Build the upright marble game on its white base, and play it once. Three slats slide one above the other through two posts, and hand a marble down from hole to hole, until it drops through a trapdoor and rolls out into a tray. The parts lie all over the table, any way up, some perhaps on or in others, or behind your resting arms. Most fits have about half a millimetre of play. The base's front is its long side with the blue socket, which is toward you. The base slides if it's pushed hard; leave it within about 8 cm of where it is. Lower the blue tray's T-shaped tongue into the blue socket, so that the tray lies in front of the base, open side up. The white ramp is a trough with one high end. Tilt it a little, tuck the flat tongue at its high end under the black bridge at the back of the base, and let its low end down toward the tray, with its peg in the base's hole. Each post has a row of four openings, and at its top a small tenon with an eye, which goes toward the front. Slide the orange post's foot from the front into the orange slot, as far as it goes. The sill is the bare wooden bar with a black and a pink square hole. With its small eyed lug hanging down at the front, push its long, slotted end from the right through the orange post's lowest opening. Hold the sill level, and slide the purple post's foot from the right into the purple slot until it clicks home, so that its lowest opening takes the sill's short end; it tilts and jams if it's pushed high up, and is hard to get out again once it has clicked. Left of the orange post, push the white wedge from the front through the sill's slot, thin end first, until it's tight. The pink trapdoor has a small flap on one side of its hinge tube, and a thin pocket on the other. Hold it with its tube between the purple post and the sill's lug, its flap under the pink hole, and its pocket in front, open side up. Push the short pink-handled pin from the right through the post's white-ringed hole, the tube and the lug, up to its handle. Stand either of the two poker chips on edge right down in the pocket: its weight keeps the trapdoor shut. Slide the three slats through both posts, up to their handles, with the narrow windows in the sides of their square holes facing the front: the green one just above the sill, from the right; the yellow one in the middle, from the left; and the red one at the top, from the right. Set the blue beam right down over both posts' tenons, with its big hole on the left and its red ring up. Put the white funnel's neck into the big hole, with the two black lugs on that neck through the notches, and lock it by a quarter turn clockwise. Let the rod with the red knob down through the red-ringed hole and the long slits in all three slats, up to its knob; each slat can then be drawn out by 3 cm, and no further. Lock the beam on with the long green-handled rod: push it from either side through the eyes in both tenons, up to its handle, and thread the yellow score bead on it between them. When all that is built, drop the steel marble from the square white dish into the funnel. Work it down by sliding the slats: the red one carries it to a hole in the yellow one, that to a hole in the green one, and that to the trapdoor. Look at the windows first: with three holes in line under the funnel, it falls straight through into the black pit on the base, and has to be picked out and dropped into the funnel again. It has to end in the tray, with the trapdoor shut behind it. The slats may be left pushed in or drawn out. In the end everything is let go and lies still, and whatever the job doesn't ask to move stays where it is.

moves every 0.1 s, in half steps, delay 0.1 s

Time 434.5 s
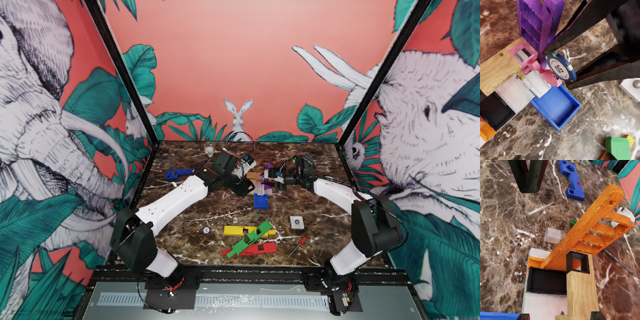C550 R527677371414544525505458591039 L512668359560572535566480428053

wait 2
R503496501
R507496500
R507496500
R503496498
R500496496
R497496495
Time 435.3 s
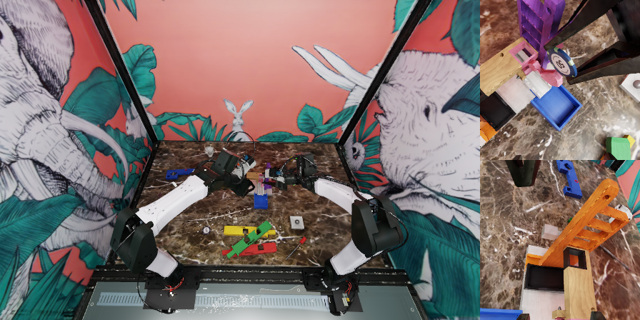C550 R528677372414544526506458591039 L512668359560572535566480428053

R497496495
R497496495
R497496495
R499496494
R497496495
R498496497
R498496497
R498496497
R498496497
R498496497
R498496497
R498496497
R498496497
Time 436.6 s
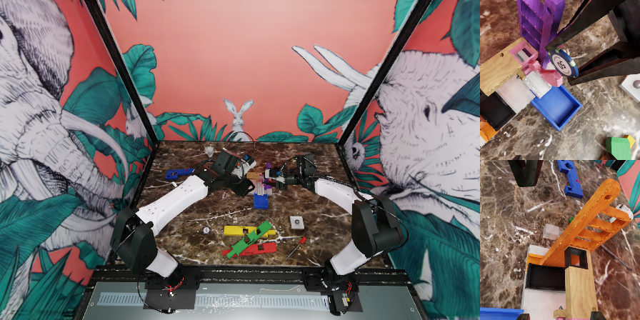C550 R528677372414544526505458591039 L512668359560572535566480428053

R496496498
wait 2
R497504499504500502490
R497510499508500502490
R497512499510500501490
R498510501508500502490
R499508505508500502490
